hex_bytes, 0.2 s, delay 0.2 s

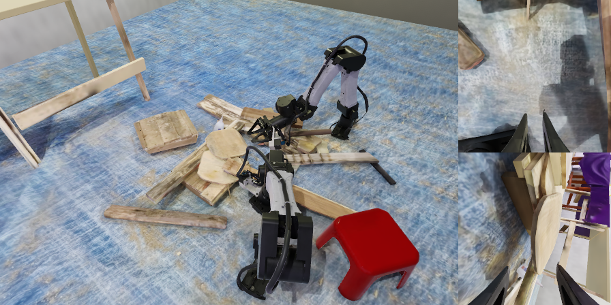R 95 756 857, -89 38 -27, -34 -92 -19, 55. L 104 775 513, -14 97 21, 71 -5 70, 17. Camera 844, 0 70 71, 100 0 0

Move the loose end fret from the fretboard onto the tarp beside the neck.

8008008008008008006458F87C18A47BA97B888C88
